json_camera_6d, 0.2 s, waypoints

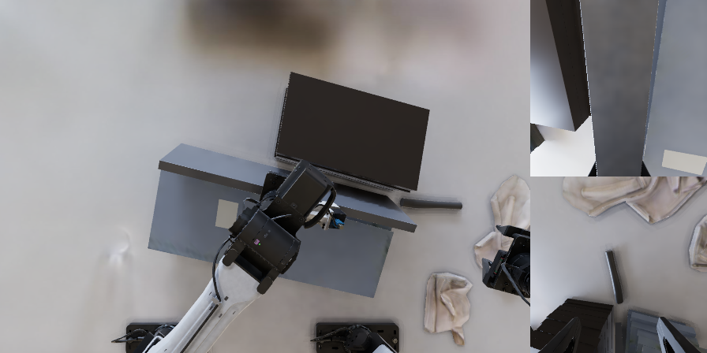R 446 135 658, 11 -22 97, -24 94 24, 70. L 31 26 660, 10 -26 96, -26 93 28, 17. Camera 849, 0 -4 -100
{"right": {"position": [0.446, 0.135, 0.658], "rotation": [0.964, 0.261, -0.048, -0.242, 0.940, 0.242], "gripper": 0.070}, "left": {"position": [0.031, 0.026, 0.660], "rotation": [0.961, 0.274, -0.026, -0.257, 0.926, 0.276], "gripper": 0.017}}

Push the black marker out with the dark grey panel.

{"right": {"position": [0.445, 0.134, 0.658], "rotation": [0.965, 0.257, -0.049, -0.237, 0.939, 0.250], "gripper": 0.069}, "left": {"position": [-0.001, 0.072, 0.581], "rotation": [0.955, 0.281, -0.099, -0.201, 0.852, 0.484], "gripper": 0.000}}
